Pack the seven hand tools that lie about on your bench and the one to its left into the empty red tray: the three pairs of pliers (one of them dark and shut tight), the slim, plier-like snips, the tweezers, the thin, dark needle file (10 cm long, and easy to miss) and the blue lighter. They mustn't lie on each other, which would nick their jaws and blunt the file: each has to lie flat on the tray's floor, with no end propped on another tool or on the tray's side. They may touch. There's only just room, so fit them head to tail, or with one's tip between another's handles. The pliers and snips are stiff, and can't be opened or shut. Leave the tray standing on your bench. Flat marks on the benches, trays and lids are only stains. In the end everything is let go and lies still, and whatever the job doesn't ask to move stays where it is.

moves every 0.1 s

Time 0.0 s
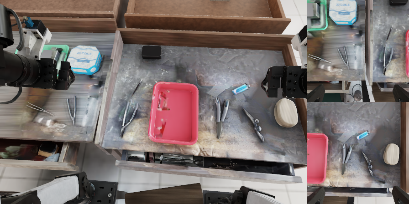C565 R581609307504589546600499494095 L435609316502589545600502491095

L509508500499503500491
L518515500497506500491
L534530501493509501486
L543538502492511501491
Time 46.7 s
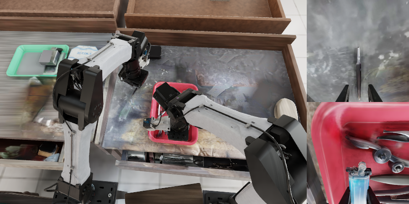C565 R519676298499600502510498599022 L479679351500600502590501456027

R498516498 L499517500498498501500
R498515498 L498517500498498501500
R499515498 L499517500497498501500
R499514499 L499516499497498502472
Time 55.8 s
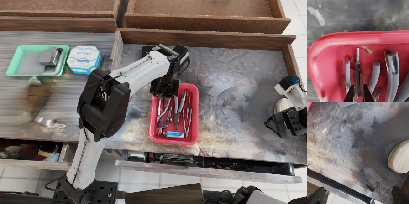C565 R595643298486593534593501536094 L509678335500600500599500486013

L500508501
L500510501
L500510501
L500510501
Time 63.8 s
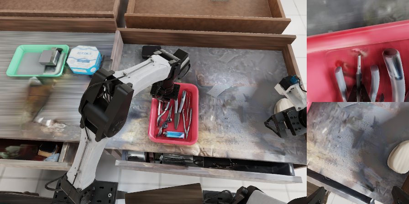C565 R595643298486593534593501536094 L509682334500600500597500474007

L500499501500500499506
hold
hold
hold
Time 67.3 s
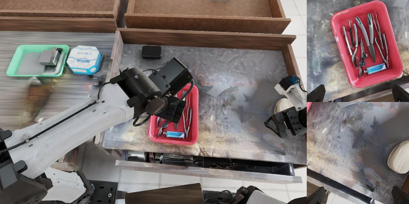C565 R595643298486593534593501536094 L506641309515593535592500461093

hold
hold
hold
hold
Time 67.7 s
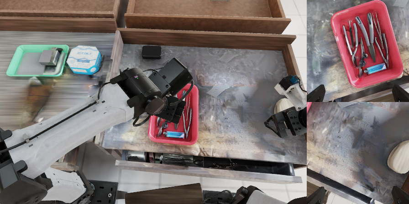C565 R595643298486593534593501536094 L506641309515593535592500461093

hold
hold
hold
hold
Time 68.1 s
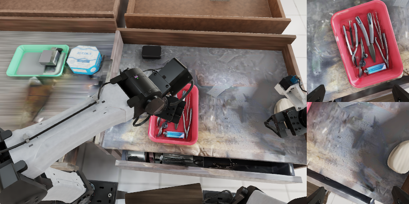C565 R595643298486593534593501536094 L506641309515593535592500461093

done
